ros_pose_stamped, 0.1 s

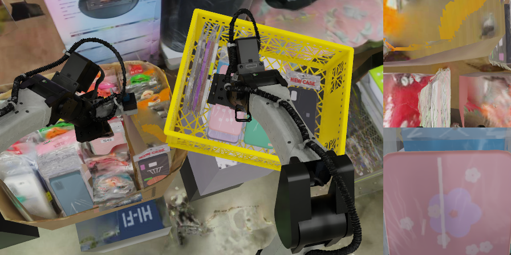R 402 -253 57, 31 1 -95, -24 -97 -9, 75. L 340 38 27, 2 -40 -92, -97 -21 7, 39. Camera 51 -79 928, 30 -8 -95, -3 -100 8
right_pose: {position: {x: 0.4024, y: -0.2532, z: 0.0569}, orientation: {x: -0.979, y: 0.125, z: -0.156, w: 0.026}}
right_gripper: {position: 0.0748}
left_pose: {position: {x: 0.3404, y: 0.0378, z: 0.0275}, orientation: {x: 0.767, y: -0.607, z: 0.135, w: 0.155}}
left_gripper: {position: 0.0390}

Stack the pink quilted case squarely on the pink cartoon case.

right_pose: {position: {x: 0.3926, y: -0.2539, z: 0.0530}, orientation: {x: -0.983, y: 0.121, z: -0.134, w: 0.025}}
right_gripper: {position: 0.0675}
left_gripper: {position: 0.0396}
